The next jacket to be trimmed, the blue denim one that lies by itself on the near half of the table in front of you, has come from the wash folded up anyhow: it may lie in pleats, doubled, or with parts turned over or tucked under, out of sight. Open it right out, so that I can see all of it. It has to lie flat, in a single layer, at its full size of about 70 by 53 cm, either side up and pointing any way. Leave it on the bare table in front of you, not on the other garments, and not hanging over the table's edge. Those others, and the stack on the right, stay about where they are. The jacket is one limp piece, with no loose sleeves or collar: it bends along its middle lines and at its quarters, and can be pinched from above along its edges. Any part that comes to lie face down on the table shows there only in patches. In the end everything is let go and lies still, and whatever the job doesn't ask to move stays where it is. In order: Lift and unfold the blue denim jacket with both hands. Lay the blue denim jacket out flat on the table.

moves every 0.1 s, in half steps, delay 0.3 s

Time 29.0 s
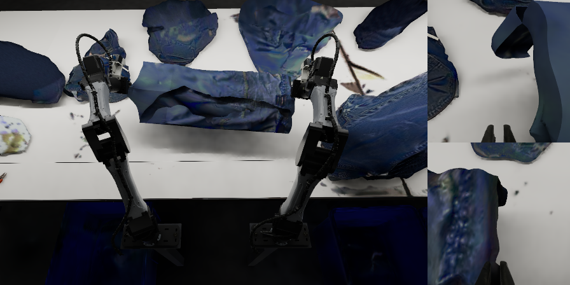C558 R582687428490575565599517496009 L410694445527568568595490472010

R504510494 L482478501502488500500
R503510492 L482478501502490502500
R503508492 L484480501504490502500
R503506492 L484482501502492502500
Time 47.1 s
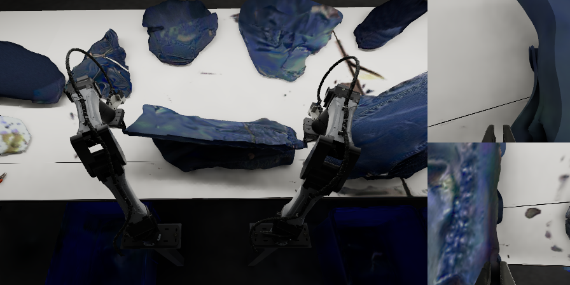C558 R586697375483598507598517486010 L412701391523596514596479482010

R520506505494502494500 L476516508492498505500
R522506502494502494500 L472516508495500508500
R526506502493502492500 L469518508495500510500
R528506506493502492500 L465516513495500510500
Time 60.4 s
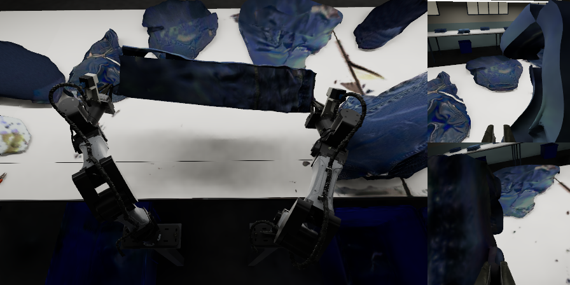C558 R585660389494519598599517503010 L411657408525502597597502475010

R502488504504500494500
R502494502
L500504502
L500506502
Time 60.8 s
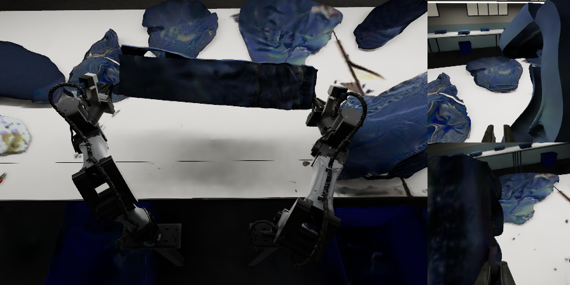C558 R585657390493514599599514505010 L411656408525502597597503475010

L500506502
L500506502
L500506502
L500506502
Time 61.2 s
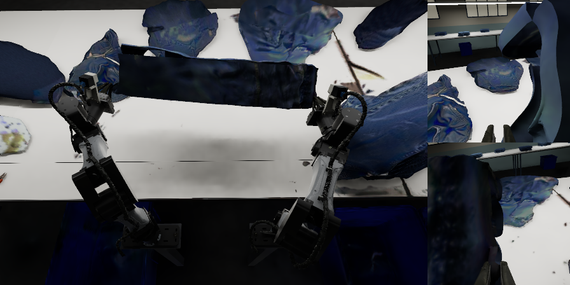C558 R585656390494513599599512505010 L411656408525501597597505474010

L500504502
hold
hold
hold
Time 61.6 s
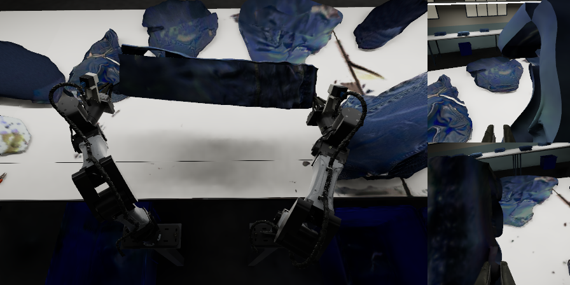C558 R585656390494513599599512505010 L411656408526502597596505474010

R501494508504500500500 L499494508504500498500
R499486514510500499500 L499486516508500497500
R498468528520500499500 L498470528520498497500
R497452540530500498500 L495452538528496496500
R495440546536502497500 L493438543536496495500
R493430547542502497500 L493426545542494495500
R493422545544502497500 L491422541544492495500
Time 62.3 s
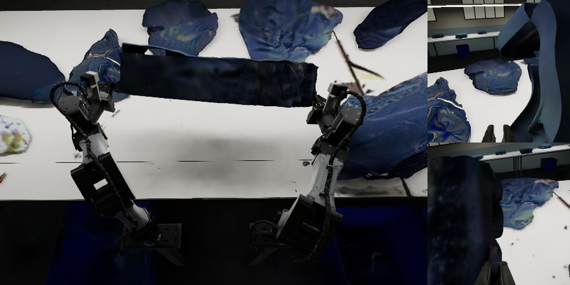C558 R585656391493512599599511505010 L411656410528500596596505472010

R495416542546502497500 L493422539544492495500
R495416540546502497500 L493422537544492493500
R495418538546502497500 L491424537544492493500
R493422539546502497500 L491428537543492491500
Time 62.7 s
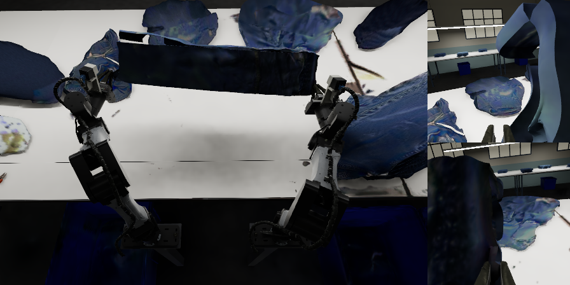C558 R585651399493498600599510507010 L411650418529485595596508472010

R493424537546502497500 L490434535541492491500
R493442521534502500500 L489452521529492492500
R494458504522502500500 L490470507518492493500
R494472494512502501500 L492484497510494493500
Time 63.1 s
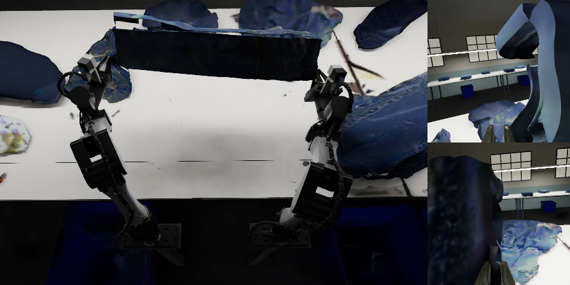C558 R584642408492477597599506509010 L411639427529465589596513474010

R496482494508502501500 L492492499506494494500
R496492498 L492498503502494494500
R496496498 L492502505500494494500
L492504507498496494500
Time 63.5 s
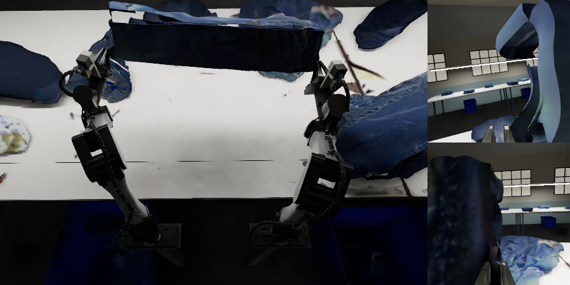C558 R584637410492467594599503510010 L410634428528455585596515476010

L494506504498496494500
R500504500 L496506504498498494500
R500506500 L496506504
R500506500 L496508504
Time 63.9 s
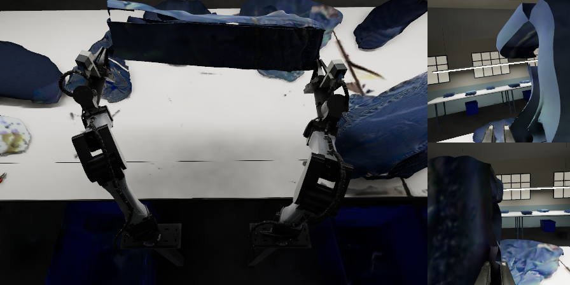C558 R584635410492464593600503509010 L410634428526454585596515478010

R500506500 L496508504
R500506500 L496508502
R500506500 L496508502
R500506500 L496508502
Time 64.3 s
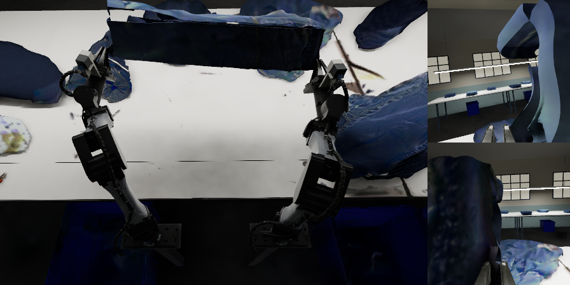C558 R584635410493464593600503509010 L410633428526454585597514479010

R502506500 L496508502
R502506500 L498508502
R502506500 L498506502
R500506500 L498506502
R502504500 L498506502
R502504500 L498504502
L498504500
L498504500
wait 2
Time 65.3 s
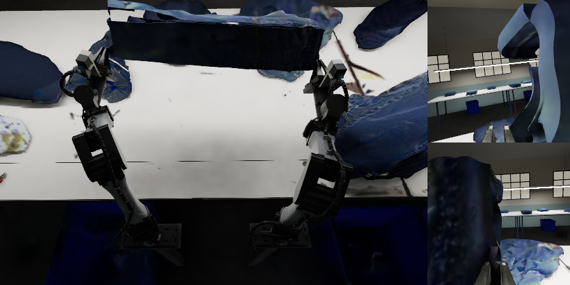C558 R584635410493465593600504509010 L410634428525454585597513479010

hold
hold
R501502486484500501500 L499500488484500501500
R502504472468502502500 L500502474470498502500
R503506460456502503500 L503500460456500505500
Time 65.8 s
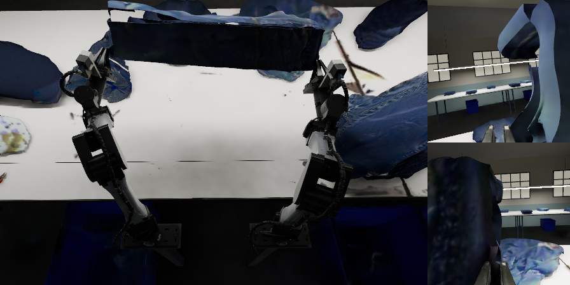C558 R584636410493465593600504509010 L410634428525454585597513478010

R509512457450500504500 L506482443455500511500
R510522465444498506500 L506478439453502513500
R510528469442498504500 L506498443449504510500
R506536466438496504500 L502518450444504508500
